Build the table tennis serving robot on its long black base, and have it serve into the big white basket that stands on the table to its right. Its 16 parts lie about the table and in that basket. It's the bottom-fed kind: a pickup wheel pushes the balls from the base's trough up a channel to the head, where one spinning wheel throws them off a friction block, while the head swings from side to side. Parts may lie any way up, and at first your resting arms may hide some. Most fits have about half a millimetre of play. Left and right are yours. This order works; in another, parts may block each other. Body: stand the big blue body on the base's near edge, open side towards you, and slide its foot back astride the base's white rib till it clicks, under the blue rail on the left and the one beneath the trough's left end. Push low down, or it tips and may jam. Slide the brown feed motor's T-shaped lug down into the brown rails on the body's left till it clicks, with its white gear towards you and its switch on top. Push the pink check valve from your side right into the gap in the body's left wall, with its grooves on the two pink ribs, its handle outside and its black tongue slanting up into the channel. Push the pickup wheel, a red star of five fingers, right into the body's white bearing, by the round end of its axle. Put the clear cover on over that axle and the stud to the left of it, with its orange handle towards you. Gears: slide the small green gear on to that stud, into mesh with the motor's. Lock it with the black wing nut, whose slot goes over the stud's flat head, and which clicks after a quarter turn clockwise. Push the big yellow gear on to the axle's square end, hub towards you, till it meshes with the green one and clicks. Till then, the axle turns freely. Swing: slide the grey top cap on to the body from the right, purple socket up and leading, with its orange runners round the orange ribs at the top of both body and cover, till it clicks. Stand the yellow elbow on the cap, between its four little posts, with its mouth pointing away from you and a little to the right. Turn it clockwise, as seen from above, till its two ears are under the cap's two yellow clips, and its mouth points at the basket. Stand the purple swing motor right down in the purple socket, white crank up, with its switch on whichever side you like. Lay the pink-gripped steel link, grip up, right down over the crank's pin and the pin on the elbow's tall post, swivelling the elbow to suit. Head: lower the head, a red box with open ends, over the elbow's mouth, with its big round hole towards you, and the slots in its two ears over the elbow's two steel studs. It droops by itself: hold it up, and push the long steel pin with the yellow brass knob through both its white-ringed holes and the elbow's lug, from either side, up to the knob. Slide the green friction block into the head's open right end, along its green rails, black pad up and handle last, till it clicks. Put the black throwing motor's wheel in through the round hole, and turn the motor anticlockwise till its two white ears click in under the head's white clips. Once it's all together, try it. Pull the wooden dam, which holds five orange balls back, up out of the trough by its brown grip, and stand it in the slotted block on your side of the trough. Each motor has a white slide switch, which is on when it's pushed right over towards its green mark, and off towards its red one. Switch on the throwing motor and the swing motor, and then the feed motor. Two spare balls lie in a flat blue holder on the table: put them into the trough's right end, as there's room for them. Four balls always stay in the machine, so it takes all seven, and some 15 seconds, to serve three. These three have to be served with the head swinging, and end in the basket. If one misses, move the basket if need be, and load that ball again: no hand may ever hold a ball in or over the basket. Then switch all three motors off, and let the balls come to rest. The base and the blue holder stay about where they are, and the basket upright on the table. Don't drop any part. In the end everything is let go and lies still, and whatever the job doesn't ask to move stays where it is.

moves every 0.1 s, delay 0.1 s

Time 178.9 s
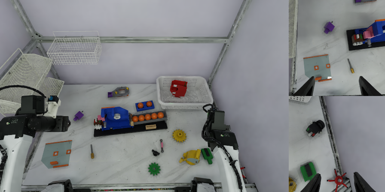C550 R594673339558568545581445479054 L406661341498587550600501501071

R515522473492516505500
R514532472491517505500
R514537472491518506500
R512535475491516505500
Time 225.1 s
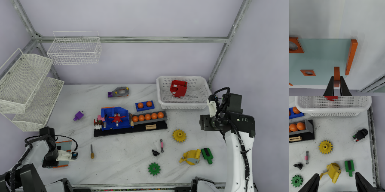C550 R571659345496584554600502504058 L381721313472596498514502401009

L517472508504510495493
L526474514506516492493
L535482514506521488493
L540487511504523486493
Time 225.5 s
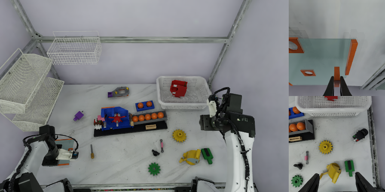C550 R571659345496584554600502504058 L385716315476597503505504400009

L546477507502516489493
L552466504500509492493
L547454499500496499493
L538450491499482505493
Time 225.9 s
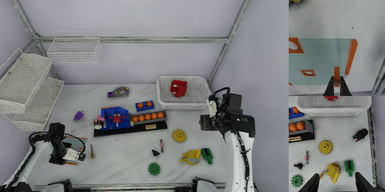C550 R571659345496584554600502504058 L402710317486599507483505402009

L527452485502473509493
L518455482505469512493
L512462485511468510493
L509467490516468507493
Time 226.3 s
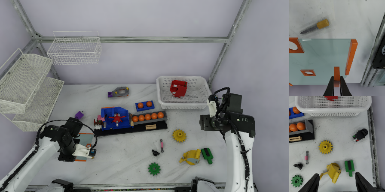C550 R571659345496584554600502504058 L413699315479598507497507400009

L509470495520469503493
L510470499523471501493
L511470501524472497493
L511470503525473495493
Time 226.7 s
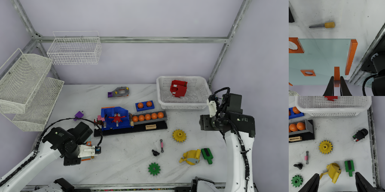C550 R571659345496584554600502504058 L419693312474595516517521404009

L510470505525474492492
L510471507525475490492
L511473514526475489492
L512475521526476488492
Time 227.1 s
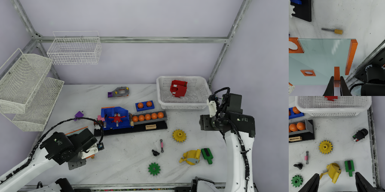C550 R571659345496584554600502504058 L425688312477593529537536414009

L515476529527477487492
L518476535528478485492
L520475538529480484492
L521474539528481483492
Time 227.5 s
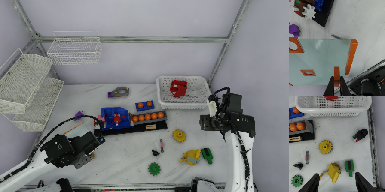C550 R571659345496584554600502504058 L430685318481588543558546432009

L521474538528481482492
L521474537527481482493
L521473535527481481492
L521473534526482481492
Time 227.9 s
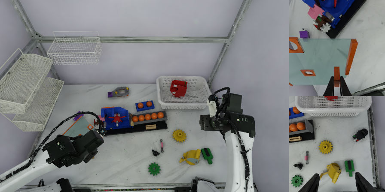C550 R571659345496584554600502504058 L436682325486582555572547449009

L520471532526482480492
L519470531526482479492
L518468529525482478492
L518467528525482477492
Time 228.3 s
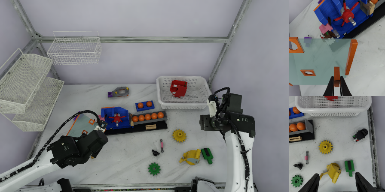C550 R571659345496584554600502504058 L442678332490574567585541467009

L517466526525482476492
L517466524524482475492
L515465523524482475492
L515463522523482474492
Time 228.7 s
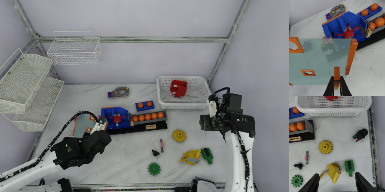C550 R571659345496584554600502504058 L448673338495563577596525486009

L513463520523482473492
L512462518522483473492
L511462516522483472492
L510462515521483472492
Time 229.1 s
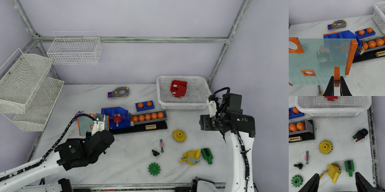C550 R571659345496584554600502504058 L453669341497554584600508498009

L509462514520483471492
L508462512520484471492
L506462510519484470492
L506463508519485470492
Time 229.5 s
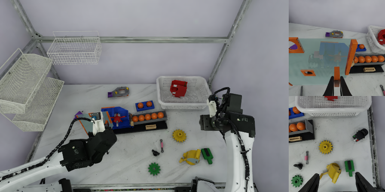C550 R571659345496584554600502504058 L457662344499542591598482510009

L505464508518485469492
L504466507518485469492
L507474508516486468492
L509481508515488467492
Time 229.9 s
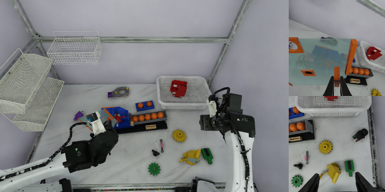C550 R571659345496584554600502504058 L460658346499532595589457516009

L513496510513491466492
L516505512511494465492
L516510512511496463492
L517509513511498462492
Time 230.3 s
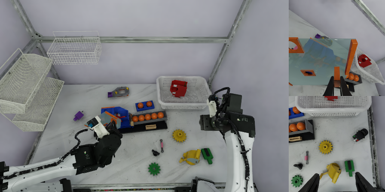C550 R571659345496584554600502504058 L464666348501527596576438517009

L514506511511501460492
L512503510511502459492
L508499506512503458492
L506495504512504458492
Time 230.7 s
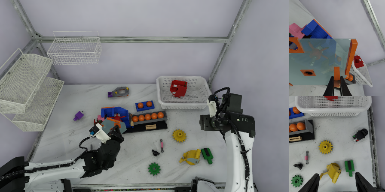C550 R571659345496584554600502504058 L465677349507523597561422514009

L501490501513505458492
L497485499513505457492
L493479496514505457492
L492474495514505459492
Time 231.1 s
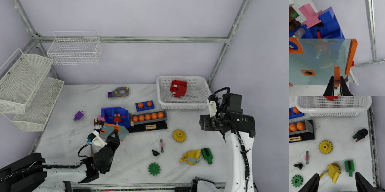C550 R571659345496584554600502504058 L462686348516515598535407509009

L494472495513505465492
L498471502510503472492
L502470508509500477492
L503472512508498480492
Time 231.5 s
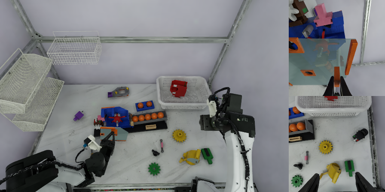C550 R571659345496584554600502504058 L459687347520508598518402505009

L503477512507498484492
L504476512506498484492
L505473513507498484492
L505474513507497484492
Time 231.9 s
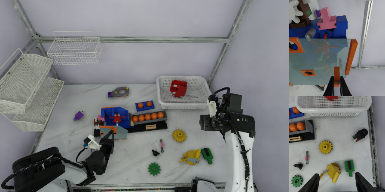C550 R571659345496584554600502504058 L457688349517507598512401505009

L506476511507498486492
L505476507507499488492
L505473506507500488492
L505473505507500488492
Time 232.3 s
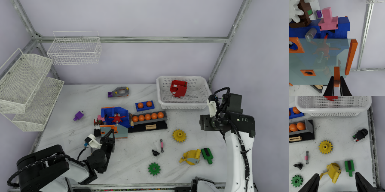C550 R571659345496584554600502504058 L457688351516507598510401506009

L505473505507500489492
L506473505507500489492
L506473505507500489492
L506473505507500489492
L506473505507500489492
L506473505507500489492
L505473505507500490492
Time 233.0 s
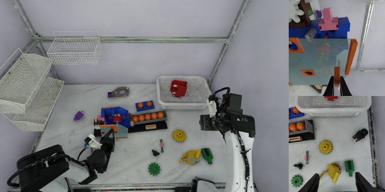C550 R571659345496584554600502504058 L458688351515507599509401506009

L504476504507500490492
L501482502505500493492
L500486501504500494492
L500488501503500495492
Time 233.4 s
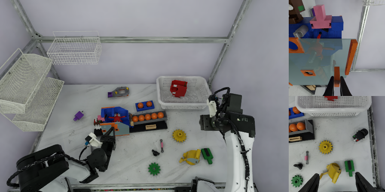C550 R571659345496584554600502504058 L458685352515503599504400503009

L500488501503500495492
L500488501503500496492
L500489501503500496492
L500490501503500496492
L501490501503500496492
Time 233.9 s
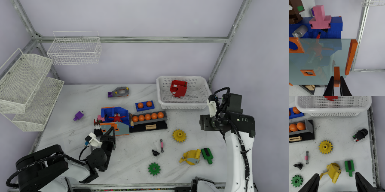C550 R571659345496584554600502504058 L458684352515503599504400502009

L501490501503500496492
L501490501503500496492
L501490501503500496492
L501490501503500496492
L501491501503500497492
L500493501502500498492
L500496500
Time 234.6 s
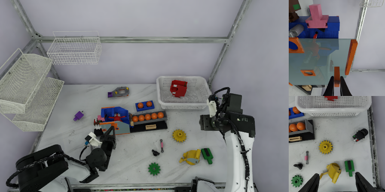C550 R571659345496584554600502504058 L458682352515500599500400500009

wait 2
L500501502
L499503505
L499506507
L501509508
